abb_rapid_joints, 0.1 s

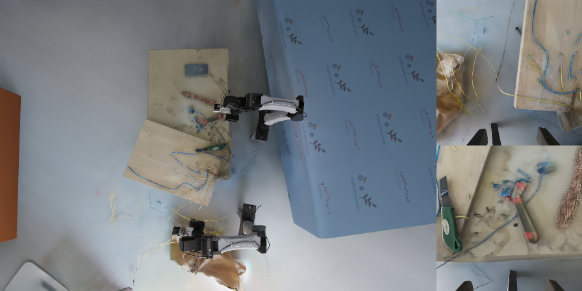R joints 6 62 67 -66 -2 -2, 252 -272 223, 47 11 -87, 16 -99 -3, 63. L joints 13 83 96 -79 17 8, 314 335 278, 43 -19 -88, -2 -98 20, 44. Camera 227 90 1496, 2 -14 -99, -98 -19 0
T_ROB_R: MoveAbsJ [5.7,61.9,67.0,-65.6,-2.5,-2.1], vmax, fine, tool0;
T_ROB_R: g_MoveTo 62.7;
T_ROB_L: MoveAbsJ [12.6,83.1,96.0,-78.9,16.9,7.9], vmax, fine, tool0;
T_ROB_L: g_MoveTo 43.7;

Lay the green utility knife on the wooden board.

T_ROB_R: MoveAbsJ [11.6,57.8,60.6,-57.0,1.2,3.4], vmax, fine, tool0;
T_ROB_R: g_MoveTo 61.9;
T_ROB_L: MoveAbsJ [13.2,85.6,94.8,-75.0,23.8,5.4], vmax, fine, tool0;
T_ROB_L: g_MoveTo 31.0;
